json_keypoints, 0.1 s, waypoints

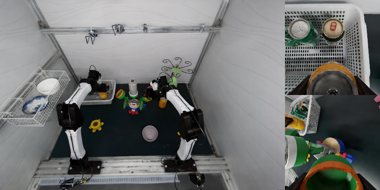R 427 -105 202, 35 63 -69, 17 -77 -62, 75. L 537 272 170, 55 1 -84, 0 -100 -1, 66. Camera -135 -60 882, 65 -1 -76, -2 -100 0
{"right": {"points": [385.1, -181.0, 285.2, 418.8, -68.7, 231.4, 435.0, -141.4, 173.1]}, "left": {"points": [471.1, 270.9, 270.7, 536.6, 229.4, 169.6, 536.7, 315.0, 170.7]}}

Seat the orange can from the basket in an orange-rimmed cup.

{"right": {"points": [384.8, -180.7, 285.7, 421.8, -84.0, 219.2, 431.2, -125.7, 185.9]}, "left": {"points": [461.2, 262.4, 318.1, 535.4, 239.7, 223.8, 535.5, 284.9, 223.8]}}
